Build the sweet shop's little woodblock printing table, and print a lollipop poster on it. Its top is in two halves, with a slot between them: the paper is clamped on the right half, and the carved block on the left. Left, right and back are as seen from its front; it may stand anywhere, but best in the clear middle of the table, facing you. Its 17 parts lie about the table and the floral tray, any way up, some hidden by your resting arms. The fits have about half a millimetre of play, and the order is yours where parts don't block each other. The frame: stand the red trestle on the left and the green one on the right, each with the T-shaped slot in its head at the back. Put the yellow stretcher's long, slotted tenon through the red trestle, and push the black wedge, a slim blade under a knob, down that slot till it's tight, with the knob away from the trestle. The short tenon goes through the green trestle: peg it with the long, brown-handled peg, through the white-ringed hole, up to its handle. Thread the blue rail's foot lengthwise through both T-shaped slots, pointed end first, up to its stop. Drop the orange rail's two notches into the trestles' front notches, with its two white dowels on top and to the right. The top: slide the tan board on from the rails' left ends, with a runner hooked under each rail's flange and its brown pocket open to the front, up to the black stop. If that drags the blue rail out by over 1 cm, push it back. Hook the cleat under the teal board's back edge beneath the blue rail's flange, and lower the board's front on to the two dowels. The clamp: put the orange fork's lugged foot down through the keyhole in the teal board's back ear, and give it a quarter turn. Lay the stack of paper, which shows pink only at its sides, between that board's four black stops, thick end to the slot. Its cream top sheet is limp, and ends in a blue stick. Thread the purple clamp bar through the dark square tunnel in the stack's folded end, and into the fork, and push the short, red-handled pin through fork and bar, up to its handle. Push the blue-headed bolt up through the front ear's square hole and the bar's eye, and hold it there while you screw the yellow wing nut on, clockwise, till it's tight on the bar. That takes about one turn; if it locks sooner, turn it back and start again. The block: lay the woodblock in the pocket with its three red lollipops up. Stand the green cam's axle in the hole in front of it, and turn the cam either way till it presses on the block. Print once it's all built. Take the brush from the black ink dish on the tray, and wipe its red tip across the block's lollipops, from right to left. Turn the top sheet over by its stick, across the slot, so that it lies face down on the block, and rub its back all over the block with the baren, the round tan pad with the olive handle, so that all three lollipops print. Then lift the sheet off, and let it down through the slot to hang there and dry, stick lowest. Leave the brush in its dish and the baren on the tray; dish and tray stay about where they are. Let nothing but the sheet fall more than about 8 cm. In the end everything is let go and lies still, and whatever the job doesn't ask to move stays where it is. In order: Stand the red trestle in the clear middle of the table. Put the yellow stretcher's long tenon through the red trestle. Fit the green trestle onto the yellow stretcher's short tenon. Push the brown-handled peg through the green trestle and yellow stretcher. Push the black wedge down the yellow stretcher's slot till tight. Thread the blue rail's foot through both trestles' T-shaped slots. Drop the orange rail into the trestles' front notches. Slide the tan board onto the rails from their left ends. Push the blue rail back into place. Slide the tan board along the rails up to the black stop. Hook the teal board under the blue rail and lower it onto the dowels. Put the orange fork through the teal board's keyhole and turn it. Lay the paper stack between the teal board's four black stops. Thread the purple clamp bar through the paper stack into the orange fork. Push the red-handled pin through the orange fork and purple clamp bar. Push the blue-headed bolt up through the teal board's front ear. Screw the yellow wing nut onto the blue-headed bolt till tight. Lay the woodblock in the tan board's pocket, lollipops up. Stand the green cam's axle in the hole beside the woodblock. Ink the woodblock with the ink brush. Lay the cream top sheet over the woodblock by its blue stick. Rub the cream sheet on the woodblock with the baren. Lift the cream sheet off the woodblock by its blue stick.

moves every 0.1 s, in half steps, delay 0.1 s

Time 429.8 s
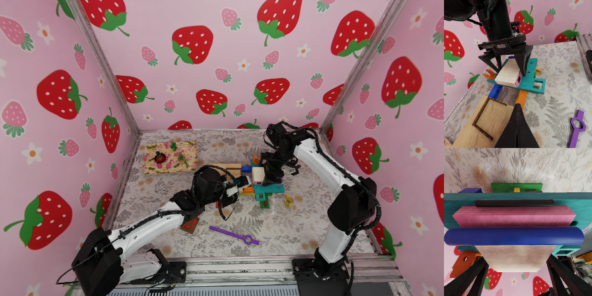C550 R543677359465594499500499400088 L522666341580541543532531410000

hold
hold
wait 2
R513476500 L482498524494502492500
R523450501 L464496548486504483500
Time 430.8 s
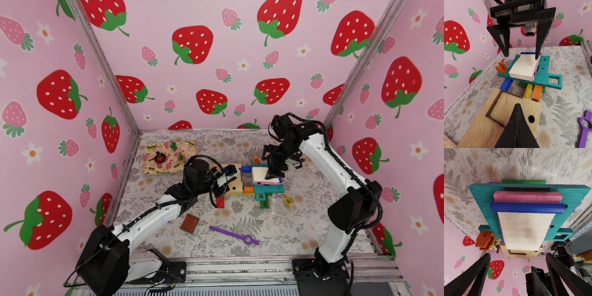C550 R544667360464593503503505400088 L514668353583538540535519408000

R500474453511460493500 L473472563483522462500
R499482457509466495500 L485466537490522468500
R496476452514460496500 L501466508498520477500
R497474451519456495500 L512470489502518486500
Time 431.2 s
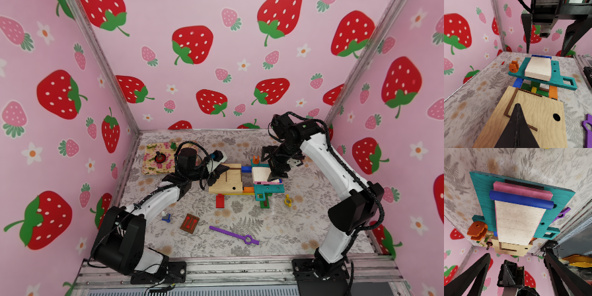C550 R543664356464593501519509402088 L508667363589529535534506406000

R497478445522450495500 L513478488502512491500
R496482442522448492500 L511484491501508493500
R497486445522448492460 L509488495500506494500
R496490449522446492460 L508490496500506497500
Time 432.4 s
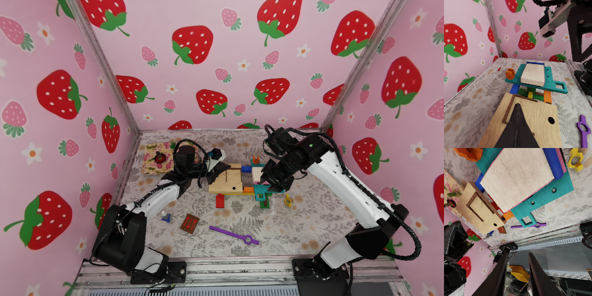C550 R538658334468595504581529448034 L509664362592525529529506404000

R496504468527444496500
R493502471528444498500
R493506471527444496500
R493508471527446496500
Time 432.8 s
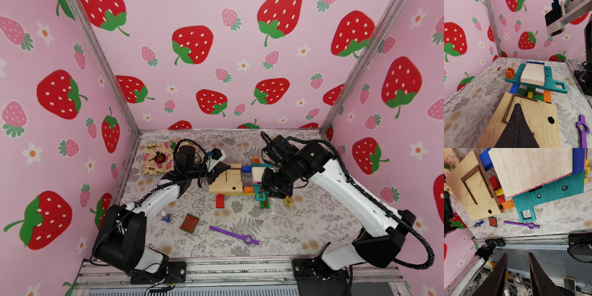C550 R538659328469595504591531475034 L509664362592525529529505404000

R493510474528446498500
R493512474528446498500
R491512477528446498500
R490514478527444499500
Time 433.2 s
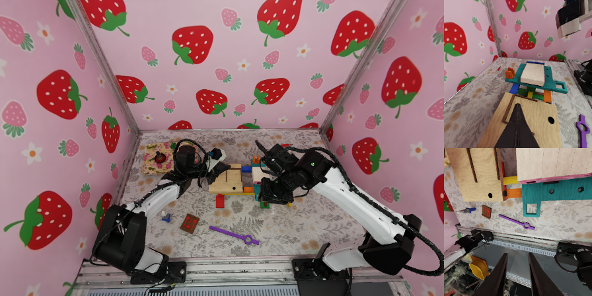C550 R536661323469595505595530502034 L509664362592525529529505404000

R488518480527444499500
R489520483527444499500
R486522483527444499500
R483524483527444499500
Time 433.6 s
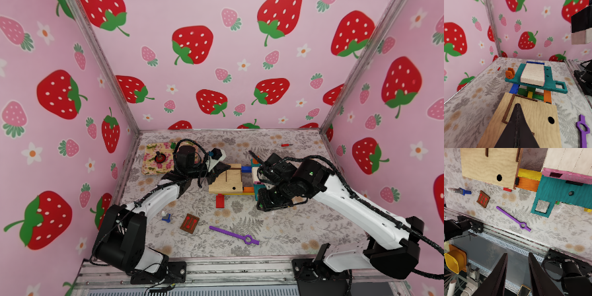C550 R535665319470595505591527530034 L509664362592525529529505404000

R483528483527444499500
R480530483527446499500
R479534485527446499500
R476538488526446501500
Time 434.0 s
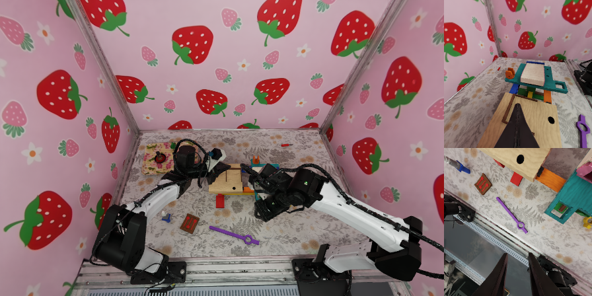C550 R533670314472596506580520556034 L509664362592525529529506404000

R475546489526446501500
R472550490526444501500
R468560489526444501500
R464568490526444501500
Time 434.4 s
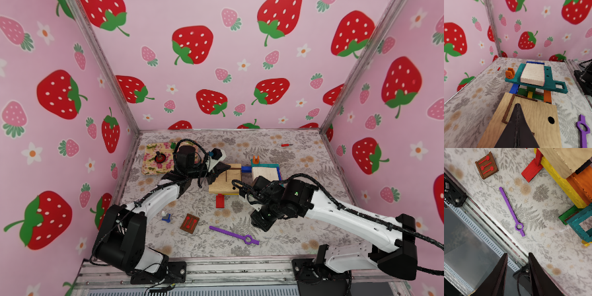C550 R530679311474596506563513577034 L509664362592525529529506404000

R464578493521450500500
R463584498518454500500
R464582499516460500500
R472556502513472503500
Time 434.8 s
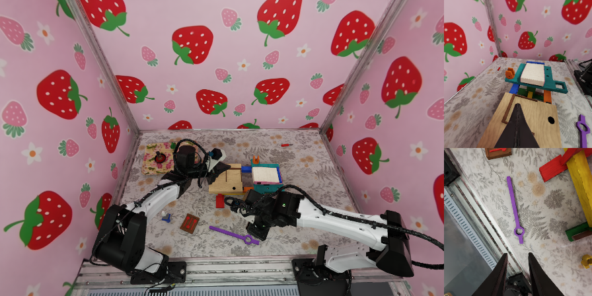C550 R527693309476597506544505590034 L509664362592525529529506404000

R476544503512480505500
R479540503509484505500
R484548500507486501500
R488548498506488500500
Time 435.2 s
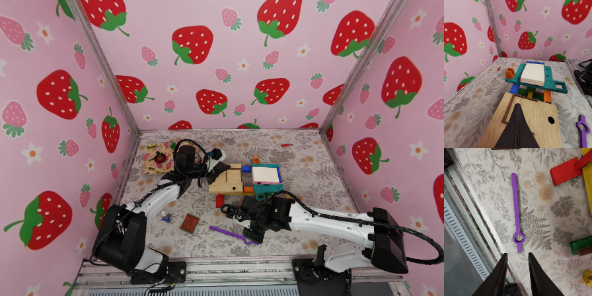C550 R525699309476597507536503593034 L509664362592525529529506404000

R490538499504490501500
R492530501504492501500
R492526501504492501500
R494528498504492501500
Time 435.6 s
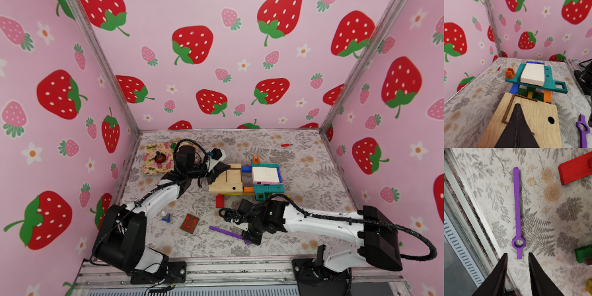C550 R524703309476597507534502594034 L509664362592525529529506404000

R497530495503492500500
R498530496503492500500
R497524497503494500500
R498516499
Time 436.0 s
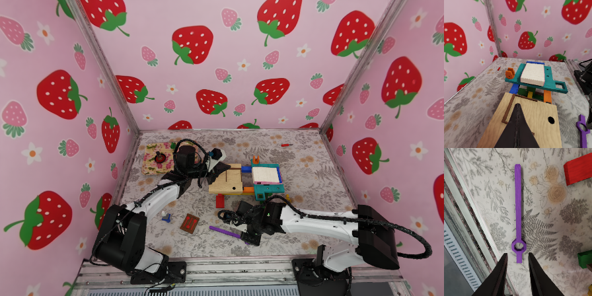C550 R523706308477597507532501595034 L509664362592525529529506404000

R500512497
R500512497
R501512496
R503512497
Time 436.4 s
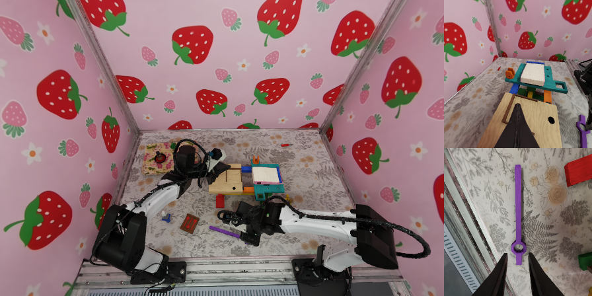C550 R523707309476597507531501595034 L509664362592525529529506404000

R503510497
R500504500
hold
hold
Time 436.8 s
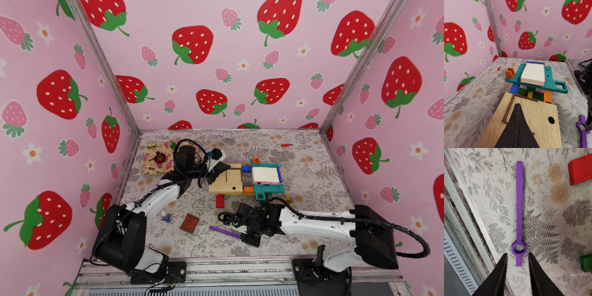C550 R523708308476597507530500595034 L509664362592525529529506404000

hold
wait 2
R496522502
R492538504
R491546505503500500500
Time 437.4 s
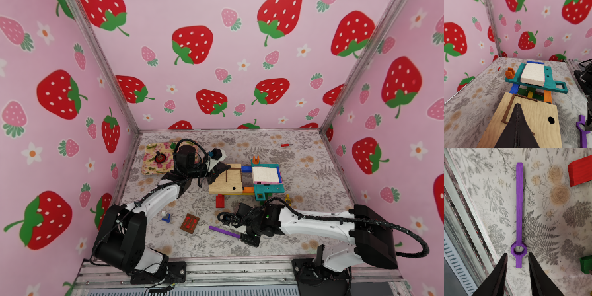C550 R523710308477597507530500595034 L509664362592525529529506404000

R488538505
R482526509503502505500
R481520510503502505500
R485518508503502505500
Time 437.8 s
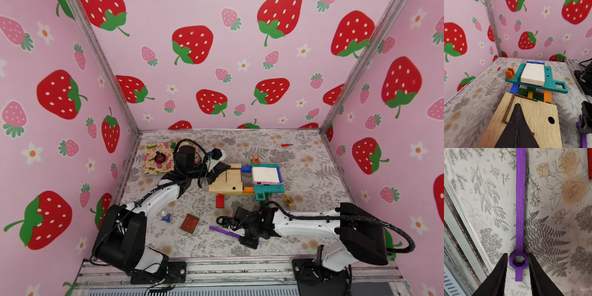C550 R522717309478597508529499596034 L509664362592525529529506404000

R489514507
R491512505
R491512505
R491516505
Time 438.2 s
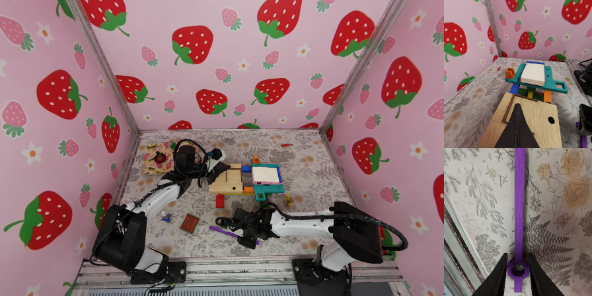C550 R521719309476597509530499596034 L509664362592525529529506404000

R493514502
R495508503
R496502502
R496500502
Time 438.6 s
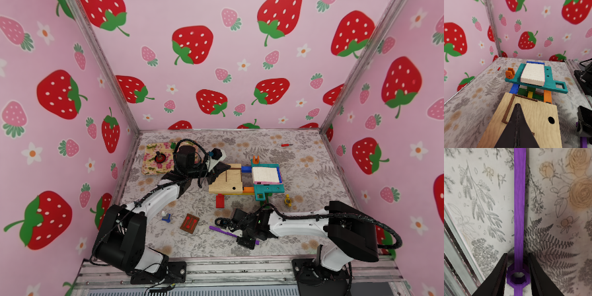C550 R520721309476597509529498596034 L509664362592525529529506404000

hold
hold
hold
hold
R500500500498502499466
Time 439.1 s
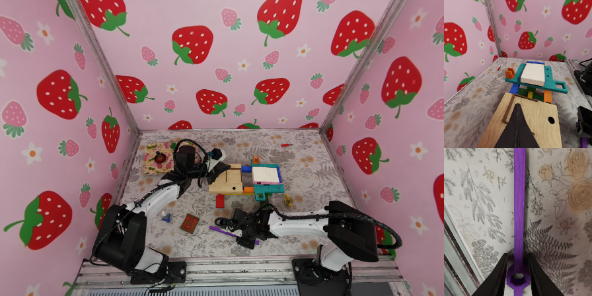C550 R520721310476597509529498596034 L509664362592525529529506404000

R500500500500502500466
R500500500500502500487
R500500500499502502490
R500500500499502502490
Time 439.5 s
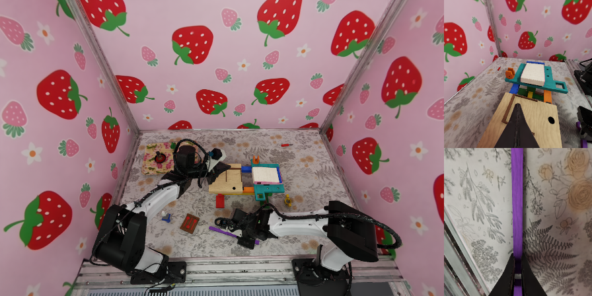C550 R520721310476597509530498595011 L509664362592525529529506404000

R500500500499500502490
R500484500
R500468500
R499454502
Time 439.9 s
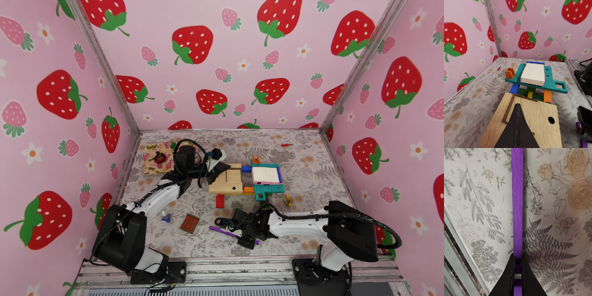C550 R520721310476597509530498595011 L509664362592525529529506404000

R499440502
R495446503
R495458503
R499474502
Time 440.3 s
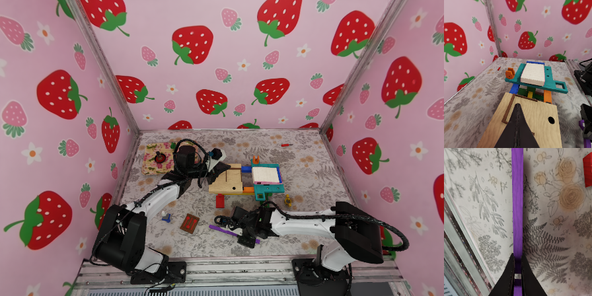C550 R520716310476597509530498595011 L509664362592525529529506404000

R499478502
R495478503
R493478505
R493478505
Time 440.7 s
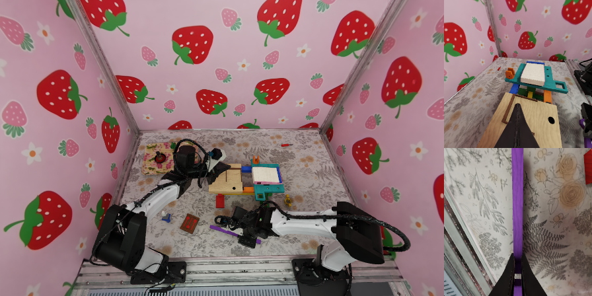C550 R521715309477597509530499595011 L509664362592525529529506404000

R493484505
R496492502
hold
hold
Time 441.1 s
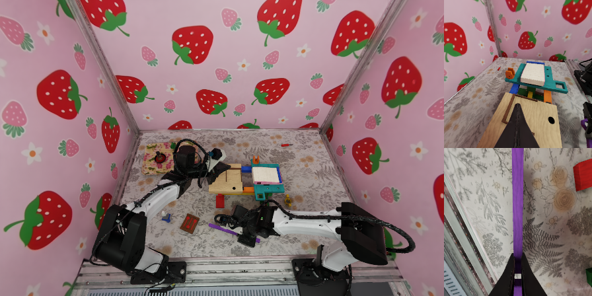C550 R520713310476597509530498595011 L509664362592525529529506404000

hold
hold
R533474486498510499490
R566446472497520497490
R579420465496534499490
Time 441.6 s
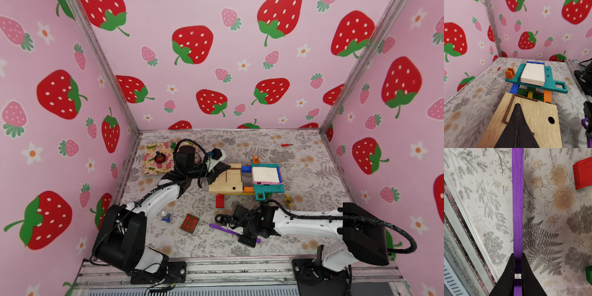C550 R522709309474596510533499595011 L509664362592525529529506404000

R582416462493544496490
R574430465491550492490
R563434472489554491490
R551430480493558496490
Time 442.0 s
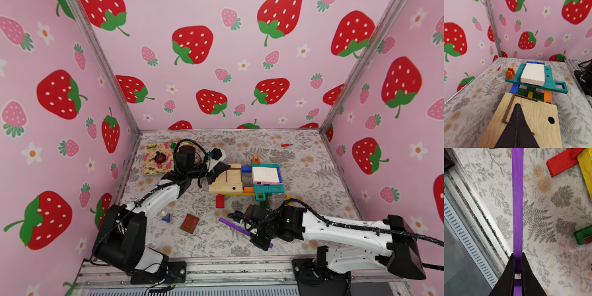C550 R531693303472595512550504586011 L509664362592525529529506404000

R547428485493558499490
R543432489494560500490
R542436494494560500490
R539442497494560500490
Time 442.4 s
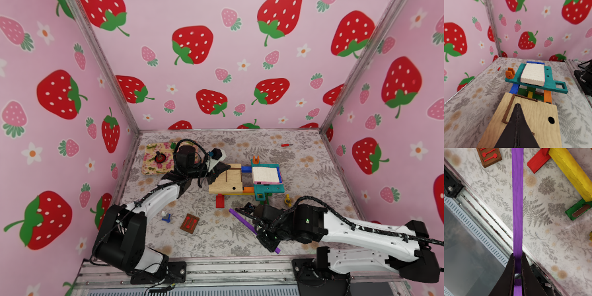C550 R535680301472595515570510570011 L509664362592525529529506404000

R538444498494560500490
R534450503496558499490
R531454503496558499490
R528462510497560497490
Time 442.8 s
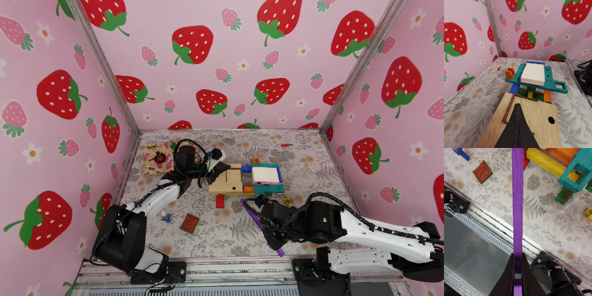C550 R538670300472594519586515549011 L509664362592525529529506404000

R524470512497560495490
R516488521499560489490
R510502529500560484490
R503530539501556477490
